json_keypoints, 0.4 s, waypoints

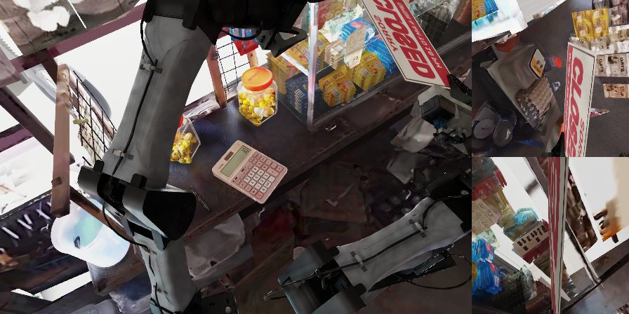R 184 -336 315, 98 -11 16, -19 -52 83, 1. L 317 -146 416, 18 -88 -44, -16 -47 87, 77. Camera -116 43 713, 57 -1 -82, -23 -96 -15
{"right": {"points": [66.6, -323.1, 296.0, 186.5, -330.3, 306.3, 182.3, -341.3, 324.2]}, "left": {"points": [295.8, -40.4, 468.3, 309.1, -168.6, 457.5, 324.9, -123.5, 373.5]}}

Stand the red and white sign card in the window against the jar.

{"right": {"points": [66.8, -313.7, 297.9, 186.8, -314.0, 307.3, 183.7, -322.9, 324.9]}, "left": {"points": [300.4, -76.2, 451.5, 310.2, -204.5, 440.0, 322.7, -160.5, 356.2]}}
